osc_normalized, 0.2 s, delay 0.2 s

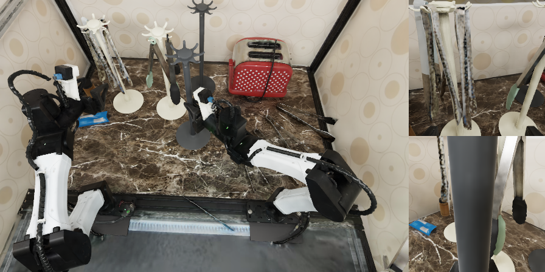R 290 15 260, 68 73 -5, 73 -68 0, 19. L 301 310 322, 96 -25 -14, -25 -97 1, 72. Camera -158 -40 862, 48 0 -88, 4 -100 2

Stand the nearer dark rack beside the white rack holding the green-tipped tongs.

[-0.001, 0.034, -0.125, 0.006, -0.001, 0.014, 1.00, 0.000, 0.000, 0.000, 0.000, 0.000, 0.000, -0.59]
